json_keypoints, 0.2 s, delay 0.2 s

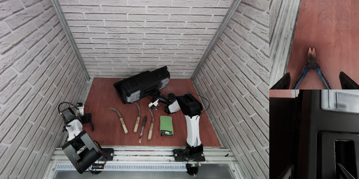R 430 -50 146, 38 92 12, -16 -6 99, 70. L 244 449 85, 61 8 -79, 14 -99 1, 85. Camera -129 75 878, 64 -1 -77, 0 -100 2
{"right": {"points": [384.9, -160.3, 132.6, 437.6, -47.5, 101.9, 423.1, -52.7, 191.1]}, "left": {"points": [170.8, 439.3, 179.5, 251.6, 396.8, 85.6, 237.4, 500.4, 84.8]}}

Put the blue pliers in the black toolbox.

{"right": {"points": [386.0, -161.1, 132.3, 437.1, -49.7, 118.1, 427.5, -53.0, 174.8]}, "left": {"points": [185.6, 447.0, 158.4, 264.8, 421.3, 63.9, 252.0, 496.9, 63.7]}}
